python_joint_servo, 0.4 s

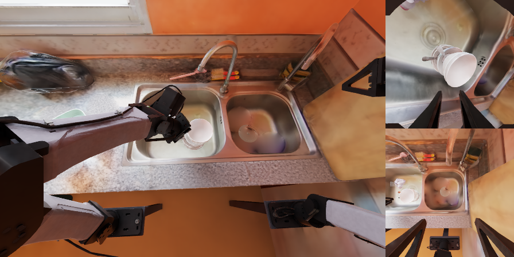R joints -14 75 99 -84 -6 -11, 273 -353 515, 50 0 -87, 0 -100 0, 92. L joints -35 100 56 -21 12 -68, 300 68 231, 23 -39 -89, 45 -77 45, 34. Camera 62 56 748, 44 -4 -90, -4 -100 2
right.servo_j([-0.240, 1.315, 1.736, -1.470, -0.106, -0.199])
right.gripper.move(0.092)
left.servo_j([-0.607, 1.746, 0.983, -0.366, 0.205, -1.186])
left.gripper.move(0.034)

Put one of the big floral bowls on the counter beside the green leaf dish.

left.servo_j([-0.633, 1.792, 0.967, -0.303, 0.169, -1.200])
